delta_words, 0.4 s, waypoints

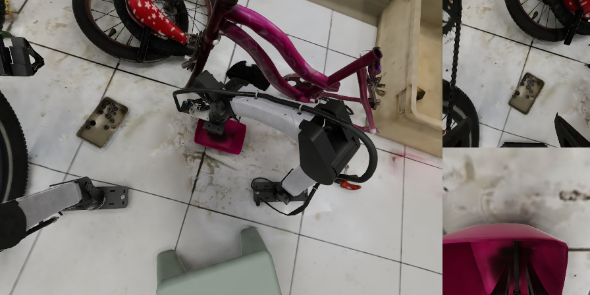R 58 679 236, -11 99 2, 27 1 96, 17. L -364 402 257, -2 88 48, 100 0 5, 92. Camera 721, 13 97 22, 99 -13 0

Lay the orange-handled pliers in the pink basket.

R right 2 up 115 away 4 tipaway 3 cw 14 tipleft 4 close 1 L right 0
